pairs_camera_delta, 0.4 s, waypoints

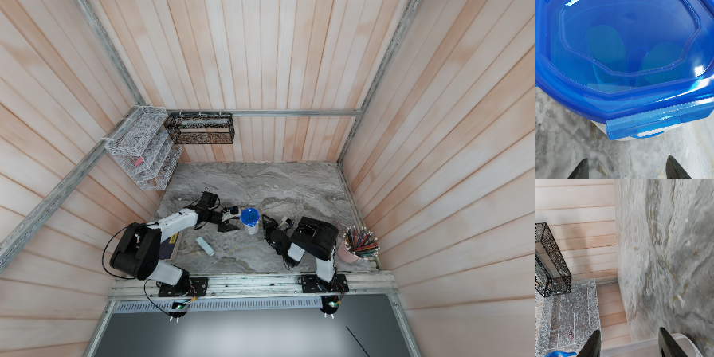R -16 209 885, -43 -54 72, 2 79 61, 42. L -150 222 856, 77 36 52, 8 76 -64, 55. Camera 882, 0 -64 -77

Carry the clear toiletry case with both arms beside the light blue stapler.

R: position x=-24 y=+0 z=-1 rotation rx=+0.8 ry=+0.1 rz=+1.7 grip=-1 | L: position x=+25 y=-3 z=+6 rotation rx=-0.3 ry=+0.5 rz=-0.9 grip=-1
